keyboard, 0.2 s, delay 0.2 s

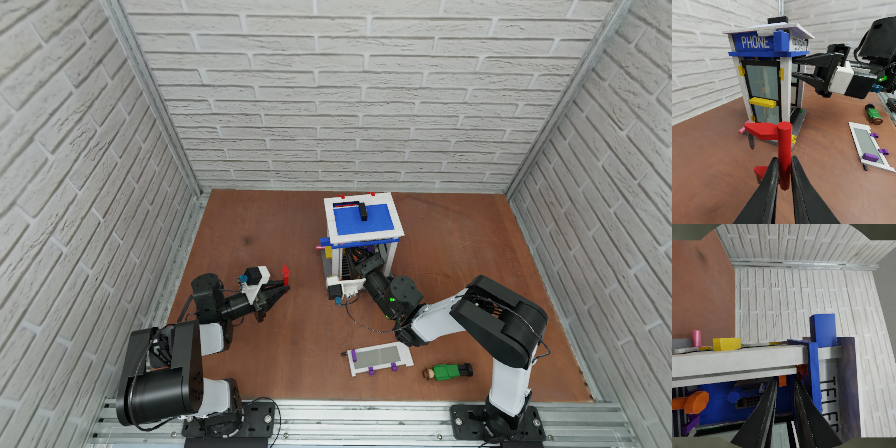R 41 698 471, -55 -13 82, 8 -99 -10, 17. L -128 758 398, 85 13 50, 51 0 -86, 11. Camera 897, 1 78 62, 100 -1 0

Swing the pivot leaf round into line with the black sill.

R> x1 L> x11
